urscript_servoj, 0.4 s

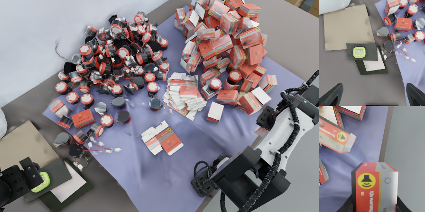R joints -80 68 56 -62 0 -10, 43 -466 140, 6 -28 -96, -94 -34 4, 41. L joints 13 77 97 -83 5 12, 278 279 299, 46 1 -89, 0 -100 -2, 94. Camera 54 0 800, 37 -23 -90, -53 -85 0
servoj([-1.3971, 1.1829, 0.9842, -1.0867, -0.0073, -0.1815]) # right
rq_move(144) # right
servoj([0.2280, 1.3483, 1.6959, -1.4470, 0.0901, 0.2118]) # left
rq_move(0) # left

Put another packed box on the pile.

servoj([-1.3988, 1.2467, 0.7755, -0.7633, -0.0687, -0.2004]) # right
rq_move(160) # right
